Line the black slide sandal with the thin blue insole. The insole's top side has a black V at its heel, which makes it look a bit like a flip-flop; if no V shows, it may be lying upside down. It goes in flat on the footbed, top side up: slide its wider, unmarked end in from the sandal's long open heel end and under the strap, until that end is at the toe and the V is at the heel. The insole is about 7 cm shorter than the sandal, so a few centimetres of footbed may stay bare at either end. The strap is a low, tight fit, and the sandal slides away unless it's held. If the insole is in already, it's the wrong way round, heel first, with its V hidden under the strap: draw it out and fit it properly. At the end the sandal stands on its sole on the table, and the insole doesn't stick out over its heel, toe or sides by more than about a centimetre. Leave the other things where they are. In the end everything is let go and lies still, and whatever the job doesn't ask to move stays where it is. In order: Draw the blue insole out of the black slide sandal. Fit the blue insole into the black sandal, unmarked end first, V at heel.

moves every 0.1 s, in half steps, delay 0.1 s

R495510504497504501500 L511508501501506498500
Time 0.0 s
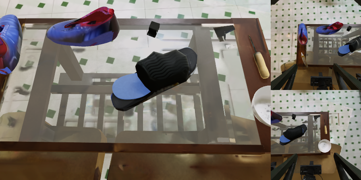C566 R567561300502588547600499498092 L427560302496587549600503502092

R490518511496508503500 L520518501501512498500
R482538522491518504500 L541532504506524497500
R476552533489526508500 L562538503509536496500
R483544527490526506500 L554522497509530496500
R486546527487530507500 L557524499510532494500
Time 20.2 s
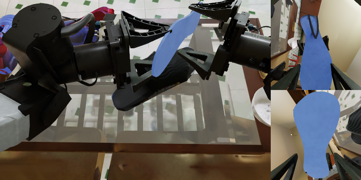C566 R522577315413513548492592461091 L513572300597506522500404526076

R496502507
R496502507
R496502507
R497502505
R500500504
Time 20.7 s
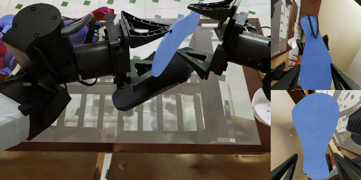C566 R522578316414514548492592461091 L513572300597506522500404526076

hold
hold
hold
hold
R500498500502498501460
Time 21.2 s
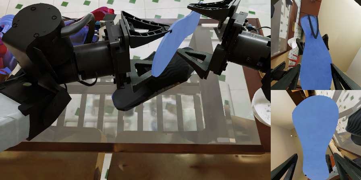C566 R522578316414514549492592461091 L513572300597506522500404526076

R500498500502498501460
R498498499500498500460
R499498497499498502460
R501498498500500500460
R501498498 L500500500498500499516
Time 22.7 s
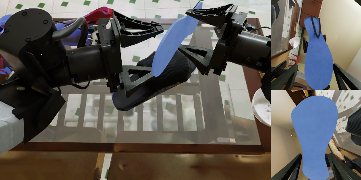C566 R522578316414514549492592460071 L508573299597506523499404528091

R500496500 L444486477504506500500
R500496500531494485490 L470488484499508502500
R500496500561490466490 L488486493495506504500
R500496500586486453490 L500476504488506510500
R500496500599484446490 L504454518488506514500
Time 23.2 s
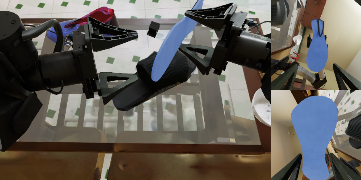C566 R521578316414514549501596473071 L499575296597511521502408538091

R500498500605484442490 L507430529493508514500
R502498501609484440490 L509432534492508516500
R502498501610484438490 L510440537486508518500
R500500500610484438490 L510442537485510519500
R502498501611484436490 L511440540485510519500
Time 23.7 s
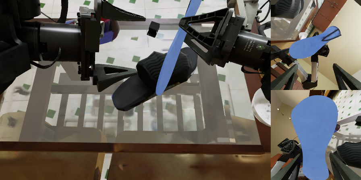C566 R521578316414514548533588533071 L501570300595530511517423562091

R502498501611484436490 L512440542486510518500
R502498501607484439490 L511444544489508517500
R501496503599486446490 L510452541492508516500
R501496503582488455490 L509460534495506513500
R501498503571490460490 L509468530499506511500
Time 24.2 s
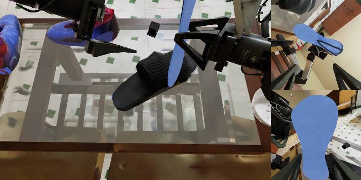C566 R521578316414515548550537578071 L502562306589545497531444577091

R502498501564490464490 L508472524498506508500
R502498501562490465490 L507474522498504508500
R500498500558492467490 L507476522498504508500
R501496503571490460490 L506478519496504507500
R501496503586488453490 L506480519497504505500
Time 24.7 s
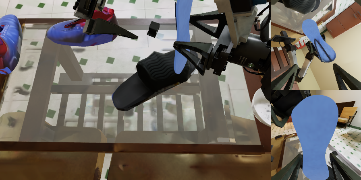C566 R521578315414515548548495587071 L504559310585551490536455582091

R501496503570490462490 L505486516
R501496503544494476490 L503488511506504501500
R501498503524496488490 L502490505507504499500
R501496503514498494490 L503490504507502499500
R501498503509500496490 L503492504505502498500
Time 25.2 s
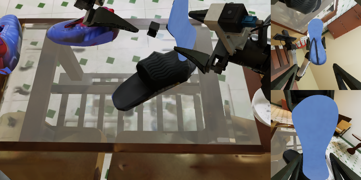C566 R521578316414515549540461583071 L504558311584553488538458583091

R502498501506500497490 L503492504
L502492505
L501494503
hold
hold
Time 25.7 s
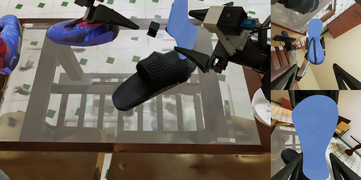C566 R521578316414515549539458582071 L504557312584553489539456581091

hold
hold
L510504498
L520510497501504498500
L535520494499506497500
L541528490496506500500
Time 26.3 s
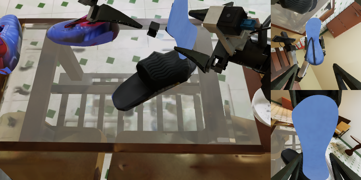C566 R521578316414515549539458582071 L506557312585552489540453579091

L533530488491504500500
L528530490490500502500
L523530492490498502500
L519524490490498502500
L511516488490498502500
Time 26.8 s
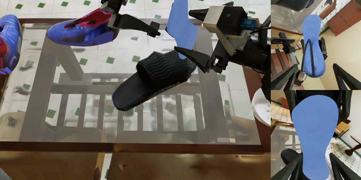C566 R521578316414515549539457582071 L514561312585551486542451577091

L507512490492496503500
L509514491494496503500
L511514488494498503500
L507512488494498503500
L505512491495496502500
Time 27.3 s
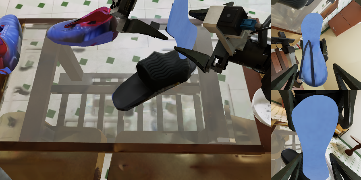C566 R521578316414515549539457582071 L517563311585551484543453577091

L504512493496496503500
L501510489494496503500
L498502487
L496502491
L496502491
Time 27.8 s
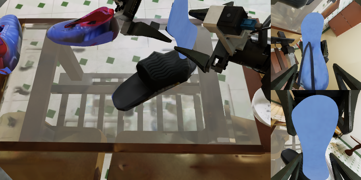C566 R521578316414515549539457582071 L518564311585551484542454578091

L496502491
L496502491
L495498493
L495492493
L497490494
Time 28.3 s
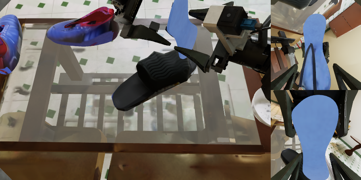C566 R521578316414515549539457582071 L518565310584552484542456579091

L497492496
hold
hold
hold
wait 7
L502502501500500500460
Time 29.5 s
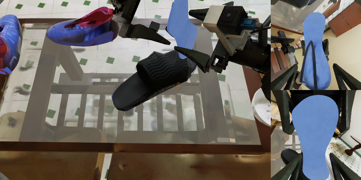C566 R521578316414515549539458582071 L518564310584551485542455579091

L502502501500500500460
L502502501500500500460
L501502503500500500460
L502502501500500500460
L502502501500500500460
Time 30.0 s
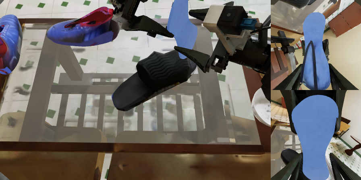C566 R521578316414515549539458582071 L518564310584551485542455579065

R500500500500500500522
R500500500500500500522
R500500500500500500518
hold
hold
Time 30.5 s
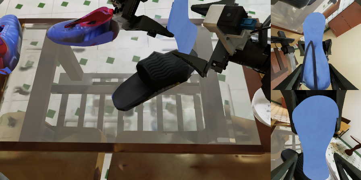C566 R521578316414515549539458582091 L518564310584551485542455579065

hold
R513498493 L487496502
R526496484 L476490503502500501490
R541496479497504501500 L460486504509504500490
R549496476497506501500 L448480509522508498490
R537504486490514502500 L443488509536512496490
R522512496485520503500 L448496504545516496490
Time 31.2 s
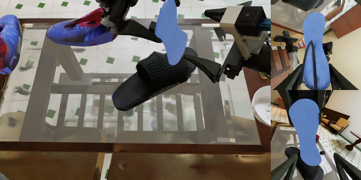C566 R528578313417517553544464582091 L512566309582554483544458579065

R512524507475528505500 L451508490550520499490
R510542515462536507500 L449512485552522500490
R511556517457540509500 L448514484555522502490
R509560518455542508500 L448518486554522504490
R511560517455542508500 L448520486554522506490
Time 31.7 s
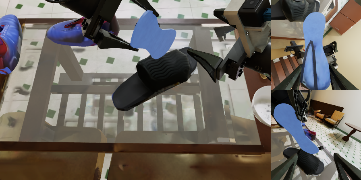C566 R530578315427523564559475576091 L503571306580558487553441561065

R511558517455544508500 L448520486554522506490
R511558517455544508500 L448522486555522507490
R513554518458544507500 L449522485554524508490
R515550519461546506500 L450522483552524509490
R516542522462546507500 L449524485552524509490
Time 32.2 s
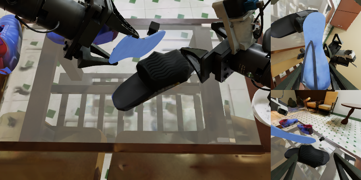C566 R531587318443539572577497563091 L494578303576564494562430536065

R516536526463546505500 L449524485552524509490
R516534529465546506500 L449524485552524509490
R517536527465546506500 L452524484551526511490
R516538525463546505500 L452526484550526513490
R516536525463546505500 L452526484550526513490
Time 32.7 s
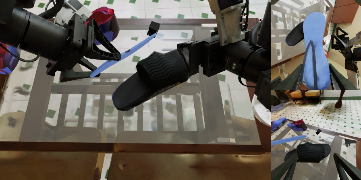C566 R532593321460556573591513540091 L485585298572569502569428508065

R514534525466544505500 L452526484550526513490
R514534525468544506500 L453526482550526513490
R513534523468544506500 L455526483549526514490
R511534522468544506500 L456526481548526516490
R511534522469544504500 L455528483548528516490
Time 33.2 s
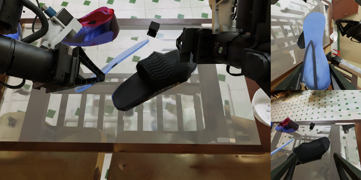C566 R534599324476572565597522511091 L476592294568573511573435480065

R510534523469544504500 L456528481546528515490
R508534523469544504500 L456528481545528517490
R507534522468544506500 L457528482545530517490
R507534522469544504500 L457528482547530518490
R507536522469542504500 L458530480545530517490
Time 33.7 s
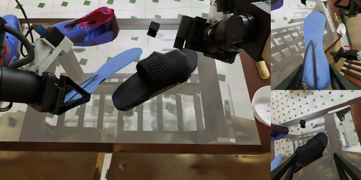C566 R536604327489586550595524480091 L468600289563575519574449455065

R505536521469542504500 L459530479545530517490
R505538521469542504500 L460528481544532519490
R503538520470542505500 L462528482544532519490
R503540520470542505500 L463528480544532519490
R504540518469542504500 L464530479544532519490
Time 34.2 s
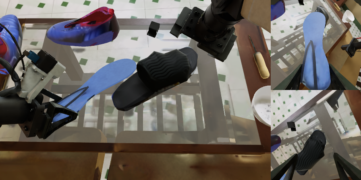C566 R537609331497595531585518451091 L460607284559576528569470435065

R506540519469542504500 L466532480544532519490
R505542521469542504500 L471532482543534518490
R503534515478530502500 L482518491532528512490
R504532514482526504500 L495518497525522509490
R507528508485522503500 L499520502520516504490
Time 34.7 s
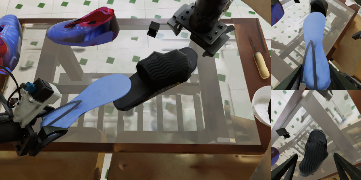C566 R536613334500599512572508431091 L453615280555576534561491421065

R507530508485520503500 L501524498515512501490
R506532505483518502500 L501520498512508499490
R505530503486512501500 L503510499510506498490
R504528505489510503500 L504508500506504497490
R504526500490508502500 L505508503505504496490
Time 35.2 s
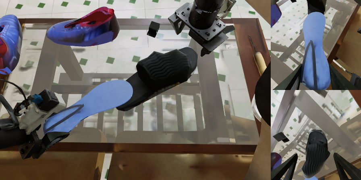C566 R537615335500600506564504423091 L453620280555575536556499417065

R506526501488508501500 L505508503505504496490
R506528501488508501500 L506512501
R505530503488508501500 L506512501
R504528500490506502500 L506506501
R505526498493504501500 L506500501
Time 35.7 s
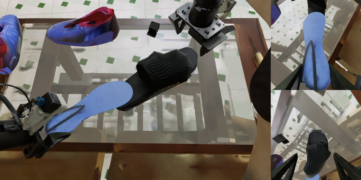C566 R537615336499600502561503421091 L453623280554575537556500417065

R505524498493504501500 L506496501
R506524497493502501500 L506496501
R505524498493502501500 L504496500
R505522498494502499500 L504494500
R504514497 L504496500
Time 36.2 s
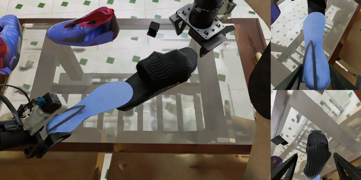C566 R537617336499600500560501420091 L453624280555575537556500417065

R501506498 L504496500
hold
hold
hold
hold
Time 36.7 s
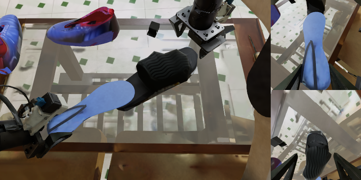C566 R537618336499600499559500420091 L454623280557573537555500416065

hold
R503512499
R504524500
R505544498
R508558497
R506556492
R505550491
R504540493
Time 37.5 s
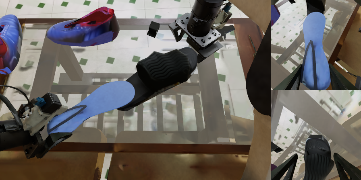C566 R538626336499600500559501419091 L454623280557573537555500416065

R503536495
R504532493
R504526493
R504524493
R503524495
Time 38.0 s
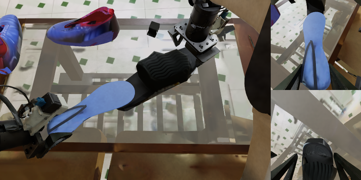C566 R538630336499600500559500419091 L454623280557573537555500416065

R503528495
R504528493
R504524493
R504518493
R503514495
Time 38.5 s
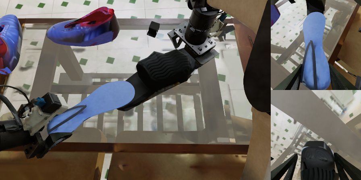C566 R538633336499600499559500419091 L454623280557573537555500416065

R503512495
R503512495
R503512495
R503510495
R502506496
hold
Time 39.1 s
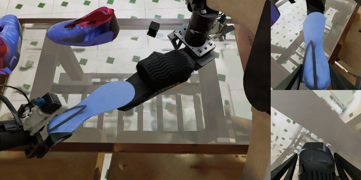C566 R538634335499600499559500419091 L454623280557573537555500416065

hold
hold
R500500500500496500460
R500500500500498500460
R500500500500498500460
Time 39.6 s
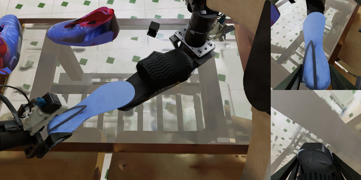C566 R538635335499600499559499419076 L454623280557573537555500416065

R500500500500500500460
R500500500500500500460
L503506506499500502490
L508512511498500504490
L519520519497500505490
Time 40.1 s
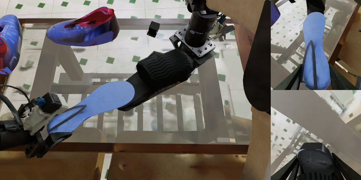C566 R538635335499600499559500419076 L454623281556574537555501416065

L531530523495500504490
L542534520492496503490
L549536514487494500490
L550528513485490499490
L547524514485488499490
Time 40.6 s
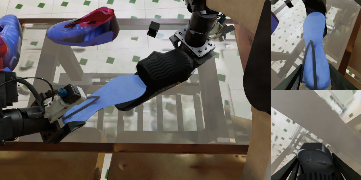C566 R538635335499600499559500419076 L462626289556574538550507414065

L543520513487488500490
L537516515488488501490
L532510517490490502490
L529502522495490502490
L527502521496492503490
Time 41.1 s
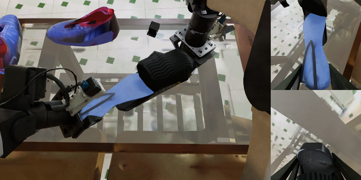C566 R539635335499600499560500420076 L471628292555575535552502415065

R496498498 L528502519496494503490
R496498500 L526502518496496503490
R496500500 L526502518
R496498498 L528504519
L529504518
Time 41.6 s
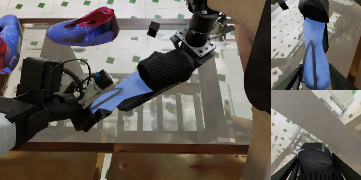C566 R539635335499600499560499420076 L477628296555576535553501415065

L529502518
L529502518
L530502520
L531500523
R496500500 L534498525
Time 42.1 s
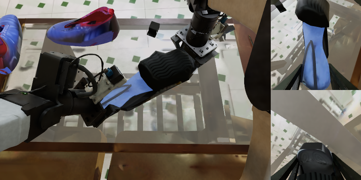C566 R540635336500600499559499419076 L483629298554577534553500415065

R494500499 L539494529
R492498498 L547492536
R490500497 L552488539505500498490
R489500499 L547486536506498497490
R488500498 L545482535508498493490
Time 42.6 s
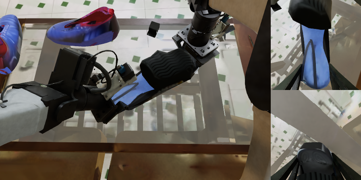C566 R541635336502600500559499419075 L488631301551579532553500415065

R486500497 L543482534508500493490
R484500496499498506490 L542482536508500493490
R482500495499498506490 L540482535510500494490
R484500496499498506490 L538484531510500494490
R484500496497498505490 L535484528508500493490
